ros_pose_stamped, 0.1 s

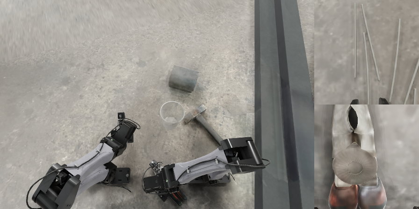R -40 -50 26, 1 -4 -100, 68 -74 3, 92. L 216 173 30, 62 7 -78, 7 -100 -3, 21. Camera -123 17 952, 47 -1 -88, -1 -100 1
right_pose: {position: {x: -0.0397, y: -0.0496, z: 0.0264}, orientation: {x: 0.932, y: 0.363, z: -0.005, w: 0.020}}
right_gripper: {position: 0.0920}
left_pose: {position: {x: 0.2157, y: 0.1726, z: 0.0299}, orientation: {x: -0.943, y: -0.027, z: -0.330, w: 0.026}}
left_gripper: {position: 0.0209}

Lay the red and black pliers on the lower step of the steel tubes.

right_pose: {position: {x: -0.0402, y: -0.0416, z: 0.0206}, orientation: {x: 0.929, y: 0.371, z: -0.002, w: 0.002}}
left_pose: {position: {x: 0.2136, y: 0.1717, z: 0.0153}, orientation: {x: -0.941, y: -0.027, z: -0.337, w: 0.015}}
left_gripper: {position: 0.0200}
